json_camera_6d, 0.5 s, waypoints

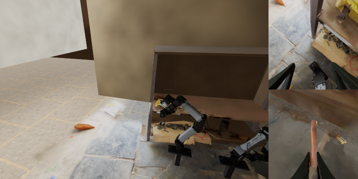R 1124 664 1330, -22 31 92, 93 -22 30, 18. L 285 238 1236, -29 61 74, 83 -22 51, 92. Camera 1232, 0 -91 -42
{"right": {"position": [1.124, 0.664, 1.330], "rotation": [-0.293, -0.925, 0.242, 0.929, -0.217, 0.299], "gripper": 0.018}, "left": {"position": [0.285, 0.238, 1.236], "rotation": [-0.468, -0.763, 0.447, 0.834, -0.215, 0.507], "gripper": 0.092}}

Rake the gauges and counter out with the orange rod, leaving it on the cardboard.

{"right": {"position": [1.146, 0.667, 1.336], "rotation": [-0.279, -0.936, 0.216, 0.946, -0.229, 0.230], "gripper": 0.000}, "left": {"position": [0.286, 0.238, 1.236], "rotation": [-0.468, -0.763, 0.445, 0.834, -0.215, 0.508], "gripper": 0.092}}
